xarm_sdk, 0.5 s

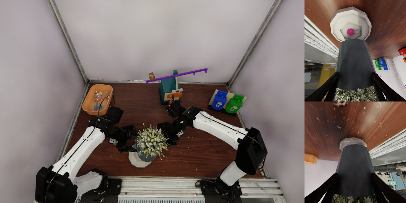R 189 10 144, -22 59 -78, -92 -40 -3, 72. L 169 133 159, 0 -64 -77, 99 -10 8, 74. Camera -147 63 894, 62 -1 -79, 0 -100 2
right.set_servo_cartesian([189.2, 10.4, 144.0, -177.6, 38.8, -65.2])
right.set_gripper_position(654)
left.set_servo_cartesian([169.5, 132.6, 159.3, 174.0, 39.5, 80.3])
left.set_gripper_position(673)

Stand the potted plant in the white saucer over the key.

right.set_servo_cartesian([198.1, 63.8, 160.5, -171.3, 42.3, -53.9])
right.set_gripper_position(656)
left.set_servo_cartesian([175.8, 157.7, 161.6, 170.4, 41.9, 82.0])
left.set_gripper_position(669)
